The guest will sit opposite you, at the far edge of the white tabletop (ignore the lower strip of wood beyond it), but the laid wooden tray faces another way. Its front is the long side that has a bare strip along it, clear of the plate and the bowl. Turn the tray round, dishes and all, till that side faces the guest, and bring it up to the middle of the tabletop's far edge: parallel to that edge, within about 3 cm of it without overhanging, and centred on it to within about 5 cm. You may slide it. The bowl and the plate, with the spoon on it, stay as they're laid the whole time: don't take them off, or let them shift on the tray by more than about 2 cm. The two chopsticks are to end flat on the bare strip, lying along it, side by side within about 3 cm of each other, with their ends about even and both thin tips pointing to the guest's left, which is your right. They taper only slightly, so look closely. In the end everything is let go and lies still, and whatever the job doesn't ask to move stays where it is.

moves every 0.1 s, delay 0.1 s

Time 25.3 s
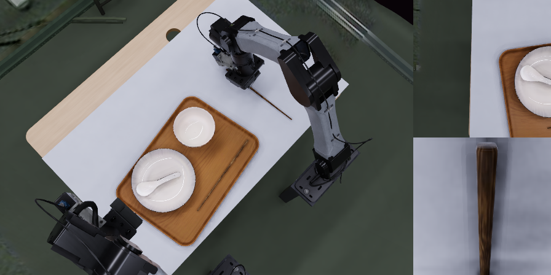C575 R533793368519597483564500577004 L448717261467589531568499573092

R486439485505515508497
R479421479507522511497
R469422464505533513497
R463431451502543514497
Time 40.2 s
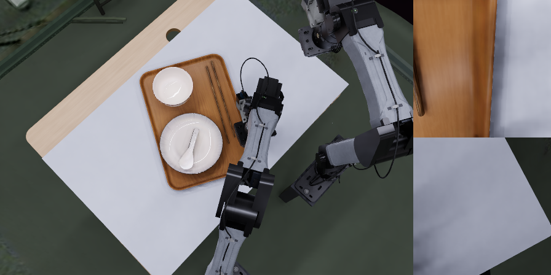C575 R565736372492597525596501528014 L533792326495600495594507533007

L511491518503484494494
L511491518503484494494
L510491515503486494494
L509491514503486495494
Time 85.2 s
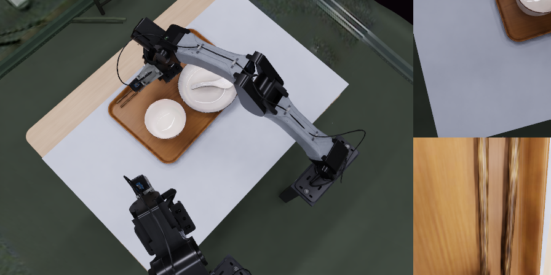C575 R464790377474596508431476568015 L477723269475588541586499552028

R523442485502520504500
R537441477500531500500
R547445470498540497500
R551449465496544496500
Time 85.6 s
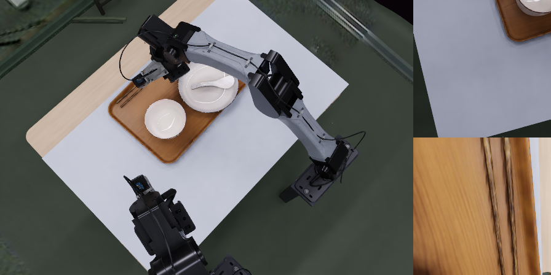C575 R472778372475596511444477580015 L477723269475588541586499552028

R555455464494547496500
R557457465494549497500
R557457466494550499500
R556457465494550500500
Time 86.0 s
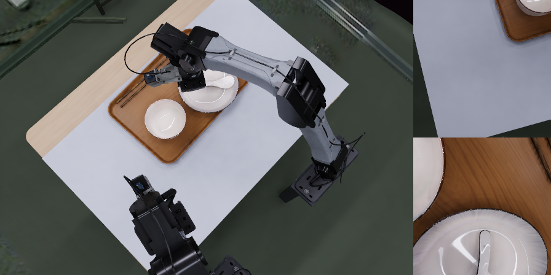C575 R489765359488599509482489598015 L477723269475588541586499552028

R554459465493549501500
R553462465493548502500
R542470470495540503500
R533477476496532503500
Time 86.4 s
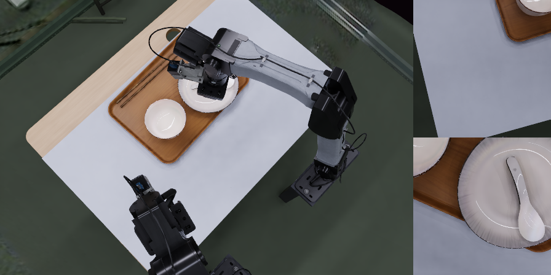C575 R506753349493600505527497596015 L477723269475588541586499552028

R520487484497520502500
R512494489498512501500
R509497493499506501500
R509497493500504500500
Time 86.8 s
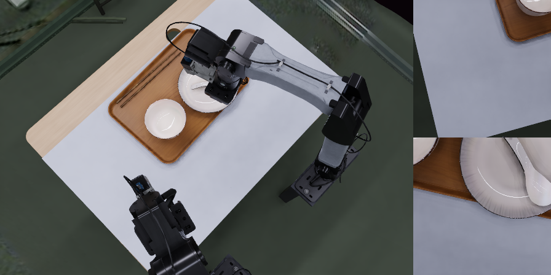C575 R511750346492600503546501589015 L477723269475588541586499552028

R508497494
R508496495
R506496496
R504497497
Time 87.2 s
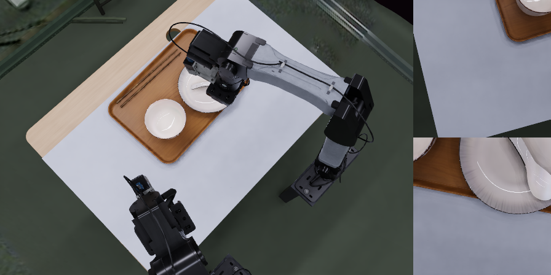C575 R512749345492600503548501587015 L477723269475588541586499552028

R502499498
hold
hold
hold
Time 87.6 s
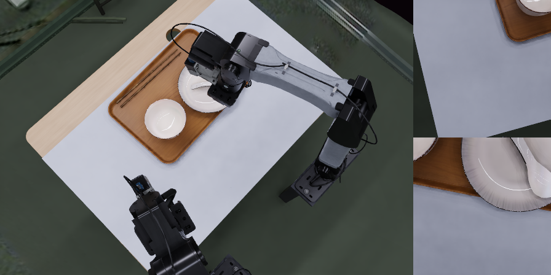C575 R512749344491600503549501587015 L477723269475588541586499552028

hold
hold
hold
hold
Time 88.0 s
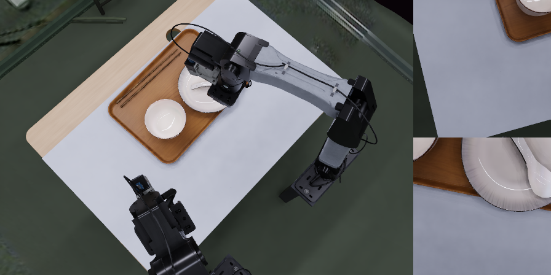C575 R512749344491600503549501587015 L477723269475588541586499552028

hold
hold
hold
hold
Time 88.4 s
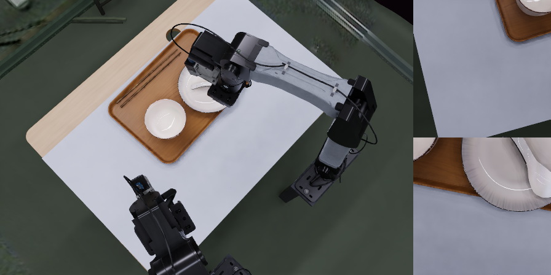C575 R512749344491600503549501587015 L477723269475588541586499552028

hold
hold
hold
hold
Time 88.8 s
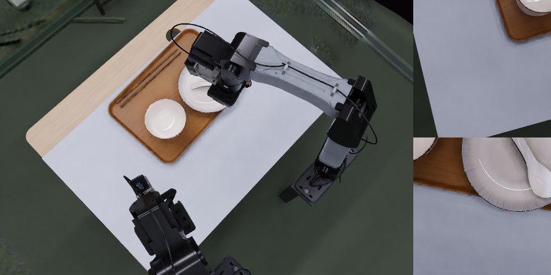C575 R512749344491600503549501587015 L477723269475588541586499552028

done
